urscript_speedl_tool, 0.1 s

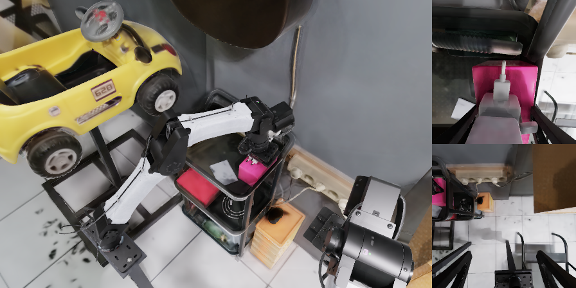R 244 562 199, 33 88 34, 72 -1 -69, 95. L 134 789 566, 12 98 14, 77 -1 -63, 70. Camera 862, 0 78 62, 100 0 0

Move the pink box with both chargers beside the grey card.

speedl(in_tool([0.000, 0.000, 0.000, 0.00, 0.00, 0.00]), a=5) # right
rq_move(0) # right
speedl(in_tool([0.037, 0.011, -0.090, -0.10, 0.13, 0.05]), a=5) # left
rq_move(107) # left
